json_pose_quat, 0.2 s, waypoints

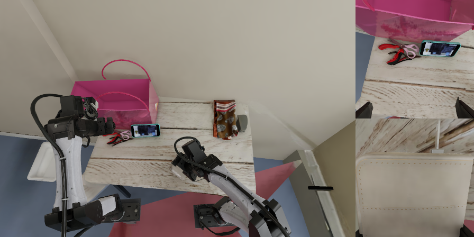R 184 -48 102, 22 45 -86, -43 -75 -50, 80. L 276 277 292, 53 -6 -85, 12 -98 14, 92. Camera -108 -47 944, 56 2 -83, 4 -100 0
{"right": {"position": [0.184, -0.048, 0.102], "rotation": [0.256, -0.935, 0.242, -0.050], "gripper": 0.080}, "left": {"position": [0.276, 0.277, 0.292], "rotation": [0.053, 0.958, 0.077, 0.270], "gripper": 0.092}}

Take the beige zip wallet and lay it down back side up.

{"right": {"position": [0.187, -0.040, 0.130], "rotation": [0.375, -0.896, 0.237, -0.011], "gripper": 0.074}, "left": {"position": [0.275, 0.232, 0.294], "rotation": [0.166, 0.934, 0.111, 0.297]}}
